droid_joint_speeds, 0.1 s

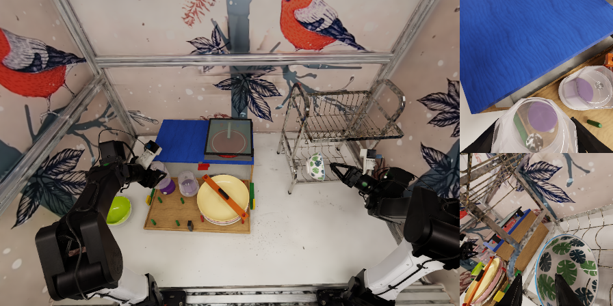R joints -27 104 40 56 -70 31, 407 -332 169, 73 68 -6, 50 -59 -64, 31. L joints 17 91 67 -32 31 43, 402 339 162, 60 -34 -72, -56 -83 -7, 69. Camera -48 61 797, 64 0 -77, -1 -100 -1

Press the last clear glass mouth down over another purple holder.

[0.00, 0.00, 0.00, 0.00, 0.00, 0.00, 0.67, 0.00, 0.00, 0.01, 0.00, 0.01, 0.04, 0.36]
